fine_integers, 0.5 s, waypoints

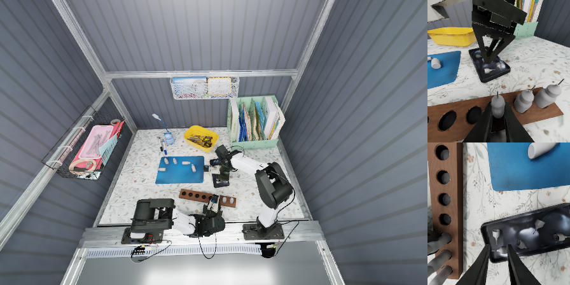R 277 -93 60, 2 30 -95, 99 -11 -1, 27. L 158 -77 39, 88 -33 -34, -36 -93 0, 20. Camera -130 -60 892, 63 -1 -77, -3 -100 -1
27723,-9304,6013,-21761,-19352,-3204,2700,15791,-7743,3926,23736,-4413,16699,1953

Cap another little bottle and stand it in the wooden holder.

27722,-9305,6012,-21762,-19351,-3203,2759,15663,-7693,3968,23764,-4490,16698,3382
